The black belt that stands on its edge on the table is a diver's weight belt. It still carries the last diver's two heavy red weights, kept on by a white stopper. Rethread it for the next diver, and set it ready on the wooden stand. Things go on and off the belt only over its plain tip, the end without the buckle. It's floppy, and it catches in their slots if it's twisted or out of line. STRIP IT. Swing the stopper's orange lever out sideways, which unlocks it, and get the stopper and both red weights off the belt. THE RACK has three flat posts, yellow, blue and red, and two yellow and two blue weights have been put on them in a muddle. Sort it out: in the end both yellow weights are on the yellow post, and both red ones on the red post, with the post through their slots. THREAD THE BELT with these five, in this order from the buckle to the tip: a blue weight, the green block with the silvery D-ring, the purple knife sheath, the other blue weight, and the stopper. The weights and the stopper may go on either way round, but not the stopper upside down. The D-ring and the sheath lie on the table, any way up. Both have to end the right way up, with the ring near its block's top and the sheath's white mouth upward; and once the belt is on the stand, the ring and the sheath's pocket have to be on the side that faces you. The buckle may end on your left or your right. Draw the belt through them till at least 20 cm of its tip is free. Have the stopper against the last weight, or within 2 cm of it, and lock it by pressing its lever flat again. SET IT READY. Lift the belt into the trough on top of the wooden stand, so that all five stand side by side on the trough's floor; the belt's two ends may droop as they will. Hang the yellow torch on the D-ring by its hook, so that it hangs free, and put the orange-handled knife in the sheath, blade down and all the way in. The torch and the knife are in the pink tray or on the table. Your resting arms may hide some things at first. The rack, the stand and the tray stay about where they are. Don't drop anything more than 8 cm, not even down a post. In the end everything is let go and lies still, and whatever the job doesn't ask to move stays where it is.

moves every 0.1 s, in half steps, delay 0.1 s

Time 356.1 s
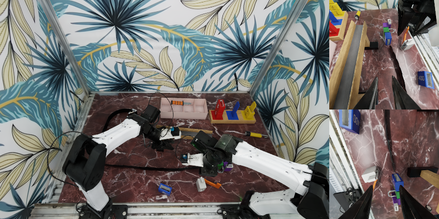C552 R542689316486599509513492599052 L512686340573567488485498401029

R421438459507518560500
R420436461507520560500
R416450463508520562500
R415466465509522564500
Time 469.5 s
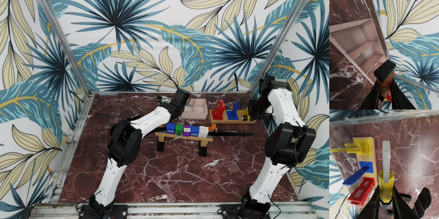C552 R610674378510598519506518402022 L523677405521555581532418548020

R439436481514478457490 L511410465541530528490
R444446483516480456490 L511420465541530528490
R468458486513488466490 L508436474534524522490
R470452487520488465490 L507440475533522520490
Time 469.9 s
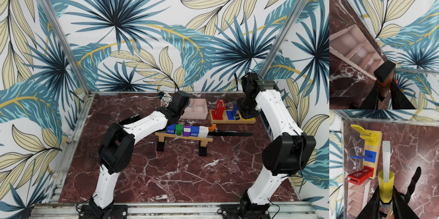C552 R595668374524594525525519405022 L524669399527546585549418529020

R466448487523486464490 L509440472535524520490
R475454487521490469490 L508446473531522517490
R463446486526486469490 L510442469533524516490
R464442483529486467490 L514438468536526517490
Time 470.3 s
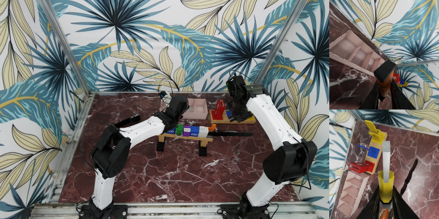C552 R587663371533588534538521410022 L524666395531539587559421515020

R478450484525490473490 L514444472530524513490
R476448486526490475490 L518442466533528516490
R482448488529492476490 L518440461536532517490
R494460492522496481490 L518442451538536522490
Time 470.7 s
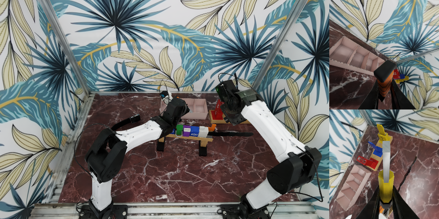C552 R581659367538582543548523415022 L525664390535533587567426501020

R502468499519500489490 L520436447541538523490
R512472508515504494490 L523432448543538523490
R517478508513506494490 L522434446545538524490
R514480507512504497490 L522436446544538525490
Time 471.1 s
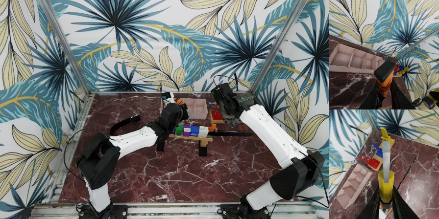C552 R579657366541577548552524418022 L525660382546525585575438477020

R514482507512504497490 L522440445544540525490
R511484506510504498490 L522440445544540525490
R508488503505502498490 L520440441544540525490
R503492503 L522442440544540525490
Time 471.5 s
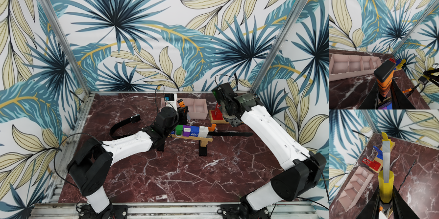C552 R580655367543575551551527418022 L526655375557519580577454456020

L521444438544542525490
L521448438544542526490
L520450437544540526490
L520452437543540527490
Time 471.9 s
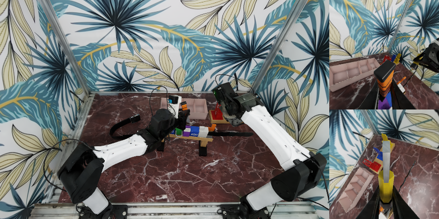C552 R581655367543574551551527418022 L528651368566515573574471439020

L519454435543540527490
L517460435540540526490
L517472440535536526490
L517482449528532523490
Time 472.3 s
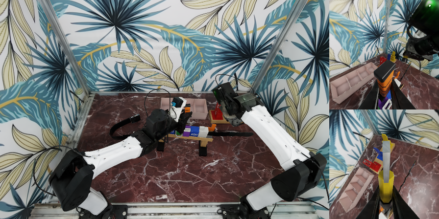C552 R581654367543574551551527418022 L529645360576511564565492425020

L514498461518524516490
L509508472511518510490
L507512477509514505490
L506512480508512503490
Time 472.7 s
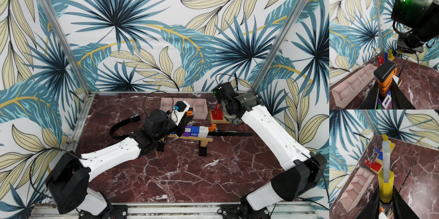C552 R581654367543574552551527418022 L530647356580514558558503419020

L508504483509510500490
L509496485510510498490
L508490488509510496490
L508488488509510496490
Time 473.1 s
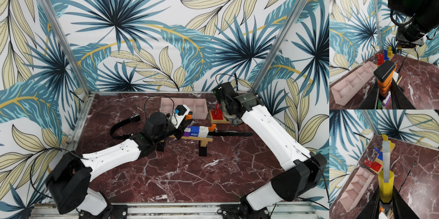C552 R581654367543574551551527418022 L530650355581515557557505418020

L509486490507508497490
L509484492507508495490
L509484492507508495490
L508484492507508495490
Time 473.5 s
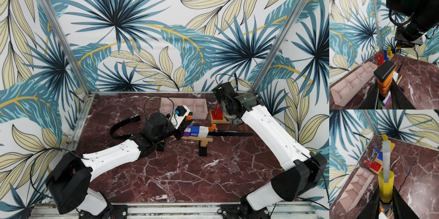C552 R581654367543574551551527418022 L530650355581515557557506418020

L508488492505506498490
L505494496
L503498497
hold
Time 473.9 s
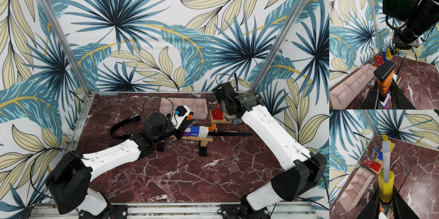C552 R581654367543574551551527418022 L531648354583512555554507416020

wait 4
L498506501496498502490
L499510503
L497514503495498504490
L497518503494496507490
L497516503494496507490
L497516503493496505490
L496520506495496504490
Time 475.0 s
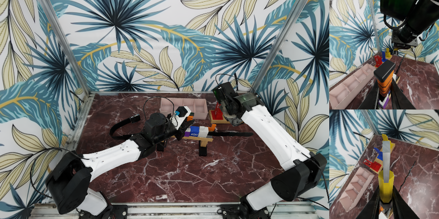C552 R581654367543574551551527418022 L531649353583513554554507416020

L497526508497496503490
L497534508497496503490
L498540510
L499540512
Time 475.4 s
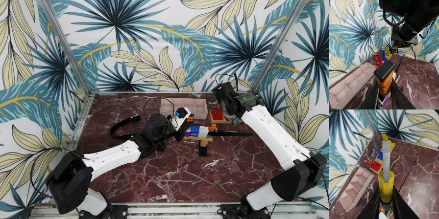C552 R581654367543574551551527418022 L531652353583514554553507416020

L499538513
L498540514
L498542514
L498542514
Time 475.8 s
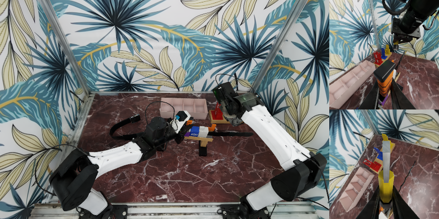C552 R581654367543574551551527418022 L531658353583515554553507416020

L498538514
L497528512
L498518510
L498516510
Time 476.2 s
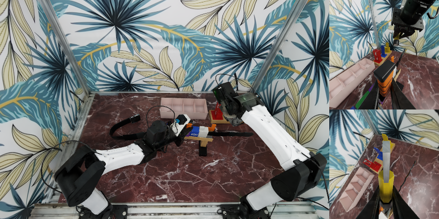C552 R581654367543574551551527418022 L532663353583515554553507416020

L497520512
L497524512
L497528512
L497526512
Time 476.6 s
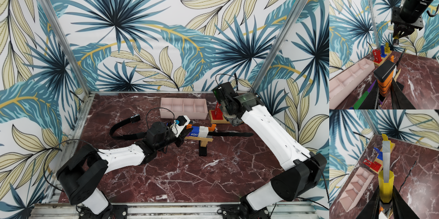C552 R581654367543574551551527418022 L532664353583514553553507415020

L495520513
L495514513
L494510511
L494510511
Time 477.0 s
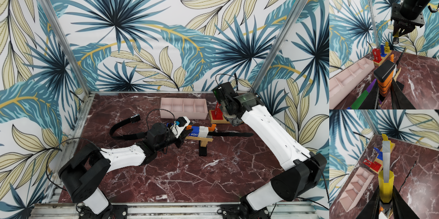C552 R581654367543574551551527418022 L532666353583514553553507415020

L494512511
L494510511
L494510511
L494508511
L493508510
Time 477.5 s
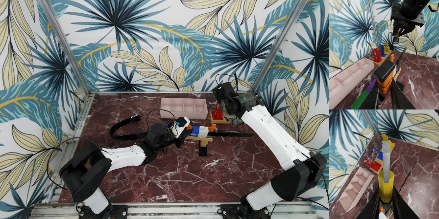C552 R581654367543574551551527418022 L532666353584514553553507415020

L495508509
L495508509
L495508509
L494506507
L494506507
L494506507
L494506507
L494506507
L494506507
L496506506
L496506506
L496506506
L496506506
L495488504
L492468501
L491450500
L490430498499496503490
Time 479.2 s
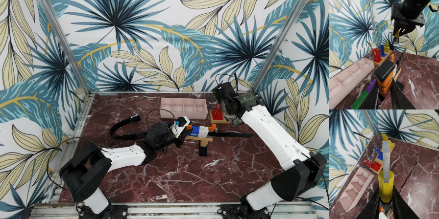C552 R581654367543574551551527418022 L532666354583516553553506415020

L492412492
L498394486
L504392489508502492490
L508396494509504490490
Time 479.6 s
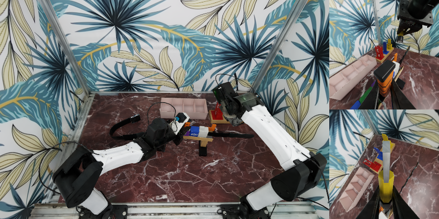C552 R581654367543574551551527418022 L529662356580522556557506418020

L509412492510506489490
L510422487510508489490
L510424483511508486490
L510426483511508486490
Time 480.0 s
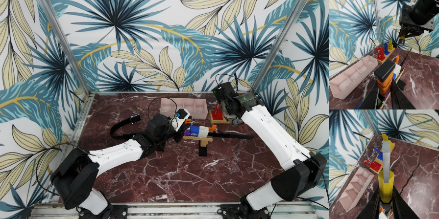C552 R581654367543574551551527418022 L529660357579524557557506418020

L510426483511508486490
L510426483511508486490
L510430483511508486490
L510446483509508490490
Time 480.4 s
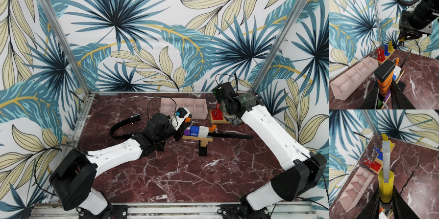C552 R581654367543574551551527418022 L529654357580519557557506418020

L511476484504508494490
L511500486499506498490
L510512489498506501490
L508512492
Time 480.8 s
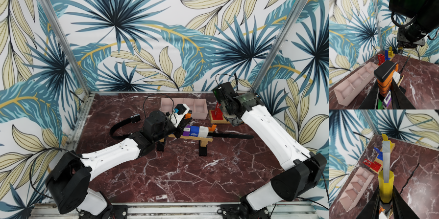C552 R581654367543574551551527418022 L529649356580515558557507418020

L506512493
L505514496
L505514496
L504514498
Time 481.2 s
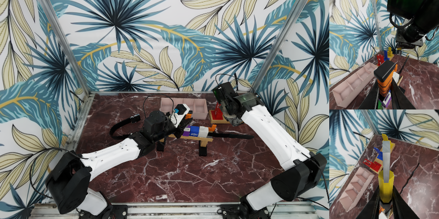C552 R581654367543574551551527418022 L530649356581515556556507417020

L502516499
L500516500
L500516500
L501514502
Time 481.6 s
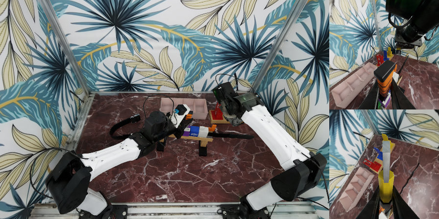C552 R581654367543574551551527418022 L530649355581515556556507417020

L501508502
hold
hold
hold
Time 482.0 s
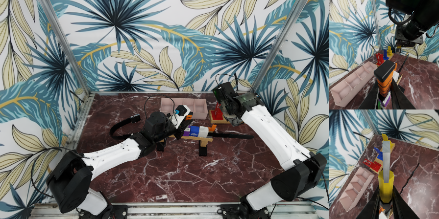C552 R581654367543574551551527418022 L530651356581516556556507417020

L498506501
L498514501
L500518500
L501518502
L501512502
L501514502
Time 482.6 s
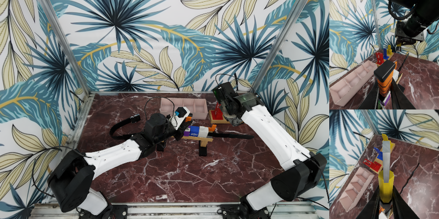C552 R581654367543574551551527418022 L530654355581516556556507417020

L501516502
L501514502
L501508502
L500502500
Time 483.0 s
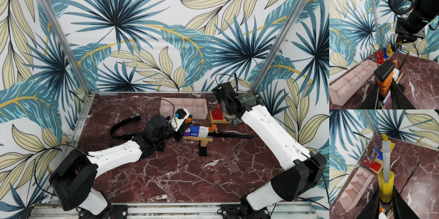C552 R581654367543574551551527418022 L530656355581517556556506417020

hold
hold
hold
hold
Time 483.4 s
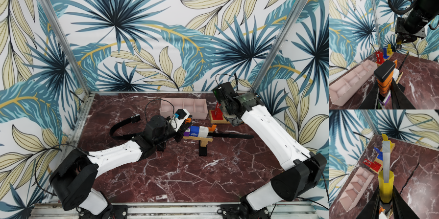C552 R581654367543574551551527418022 L530656355581516556556507417020

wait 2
L499516503
L502530504
L502528504
L502528504
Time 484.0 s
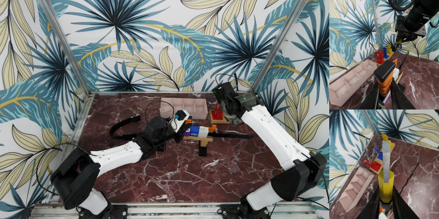C552 R581654367543574551551527418022 L530659355581516556555506417020

L500524504
L500524504
L500516504
L500512504
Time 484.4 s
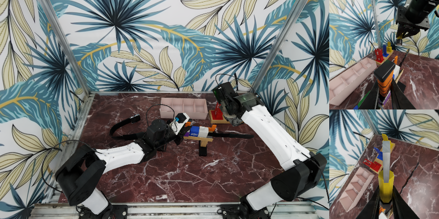C552 R581654367543574551551527418022 L531663356581517556555506417020

L500508504
L500514504
L500518504
L499516503
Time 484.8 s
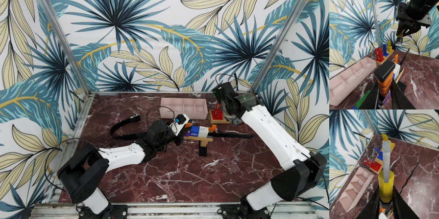C552 R581654367543574551551527418022 L531666356581516556555506417020

L499508503
L497508503
L497508503
L497508503
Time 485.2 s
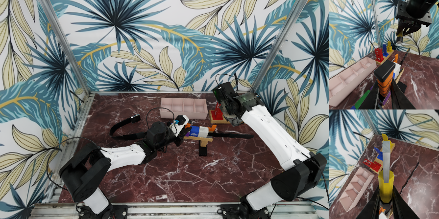C552 R581654367543574551551527418022 L531666356582515556556507417020

L497508503
L499508503
L499508503
L499506503
L499508503
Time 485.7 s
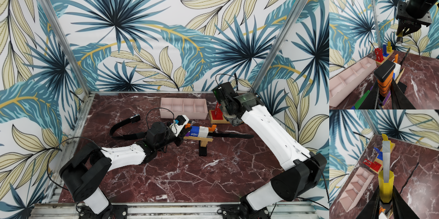C552 R581654367543574551551527418022 L531666356582515556556507417020

L498506501
L500506500
L500506500
L500506500
L500506500499500503524
L500506500499500503524
L500506500499500503521
hold
L500488500
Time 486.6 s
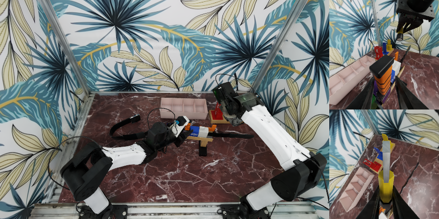C552 R581654367543574551551527418022 L531668356581517555555507417043

L500488500
L500488500
L498488501
L498488501
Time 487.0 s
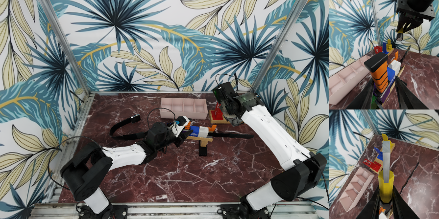C552 R581654367543574551551527418022 L531668356581518555555507417043

R486498473503494497490 L498488501
R475494448505488491490 L500488500
R477494447505488491490 L500488500
R479482437510488489490 L500490500
R483478431511488486490 L500490500
R481484417512486482490 L500490500
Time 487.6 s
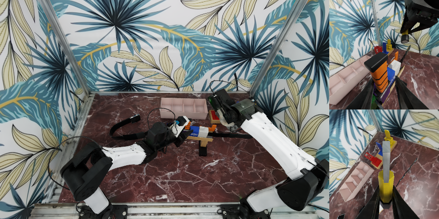C552 R575654360540572556559526424022 L531668356581518555555507417043

R490486437509492485490 L500490500
R492488438511494484490 L488486492
R489490435512492482490 L475482483
R476492421511486480490 L465484474
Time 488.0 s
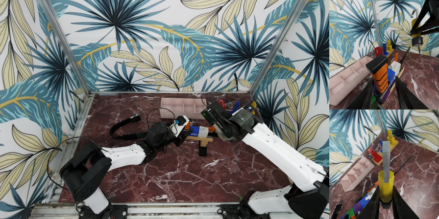C552 R567652348538567564569525432022 L530665355582515556555507417043

R465498430513484479490 L457492471496500502500
R461506447516486476490 L450504472492498506500
R459514461516486476490 L449512474489498509500
R451524478515486474490 L443516475483494512500
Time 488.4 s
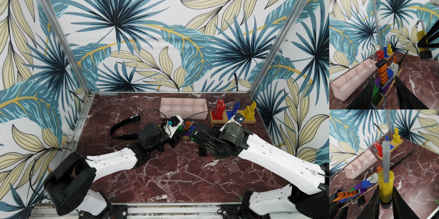C552 R556653339533561572579523444022 L523659350581511558557508418043

R447528488517484475490 L437522480478490514500
R441528495517482475490 L429528483472486517500
R461518500514488483490 L448538490474490516500
R455516502515486485490 L447546495470486517500
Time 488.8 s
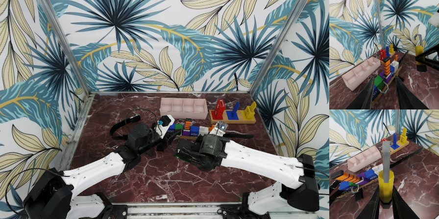C552 R546659336531555577587517453022 L513653347578514561561506421043

R448518501517484484490 L442552497465484520500
R431526498517478479490 L429544497463478521500
R449522498513482481490 L445530498472482517500
R450520500513482481490 L447522499472482515500
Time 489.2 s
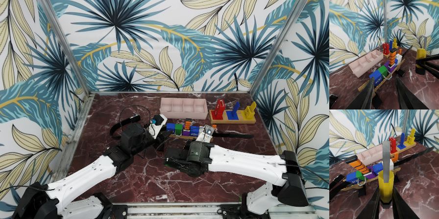C552 R535663336527550582591514462022 L504656347572526565567502426043

R445518500515480480490 L441518500470480516500
R429526498516474476490 L428514499468476516500
R446520497513480479490 L445512498475482513500
R450524500513482481490 L441514495473482514500
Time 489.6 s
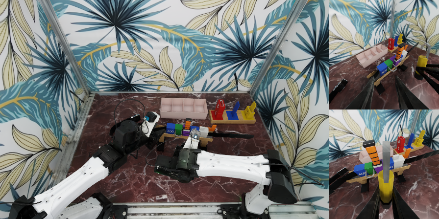C552 R526668336521545587595509472022 L496654347564535569574499432043

R449532503515480480490 L434522494468480516500
R444540503514480478490 L425516494468478516500
R459556505512484482490 L417506491468474516500
R471562508511488486490 L411510487464474518500
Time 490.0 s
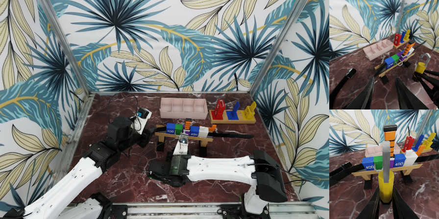C552 R517674336516541590598504480022 L486653347554545571580497441043

R486554508511492491490 L422516486466478517500
R494552511510496493490 L419518485463476516500
R497548512509498496490 L417520480462476517500
R500540511507498497490 L427518482465478515500
